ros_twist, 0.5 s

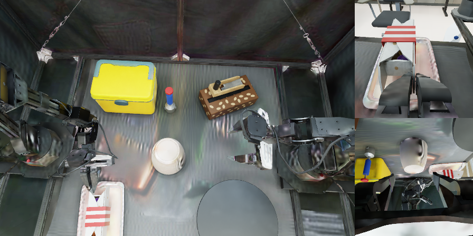R 2 -165 221, 0 72 -70, -100 1 2, 66. L -131 258 62, -91 -8 -42, -9 100 0, 3. Camera -189 -24 871, 37 2 -93, 6 -100 0

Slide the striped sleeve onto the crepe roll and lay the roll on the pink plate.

right_twist: {linear: {x: 0.000, y: 0.000, z: 0.000}, angular: {x: 0.00, y: 0.00, z: 0.00}}
right_gripper: {position: 0.068}
left_twist: {linear: {x: 0.001, y: -0.001, z: -0.008}, angular: {x: 0.00, y: 0.00, z: 0.00}}
left_gripper: {position: 0.000}
